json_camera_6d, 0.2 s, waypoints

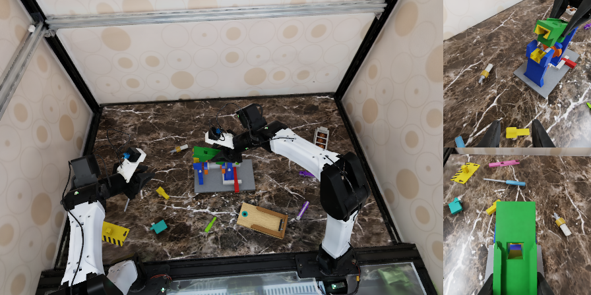R -25 24 885, -81 35 48, -5 -85 53, 32. L -233 78 815, 59 -24 77, 72 58 -38, 32. Camera 927, 0 -54 -84
{"right": {"position": [-0.025, 0.024, 0.885], "rotation": [-0.591, -0.400, -0.701, -0.051, -0.849, 0.527], "gripper": 0.032}, "left": {"position": [-0.233, 0.078, 0.815], "rotation": [0.355, -0.780, -0.515, 0.724, 0.578, -0.376], "gripper": 0.032}}

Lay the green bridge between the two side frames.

{"right": {"position": [-0.020, 0.026, 0.888], "rotation": [-0.597, -0.401, -0.695, -0.049, -0.846, 0.531], "gripper": 0.000}, "left": {"position": [-0.233, 0.078, 0.815], "rotation": [0.355, -0.779, -0.517, 0.724, 0.579, -0.375], "gripper": 0.032}}
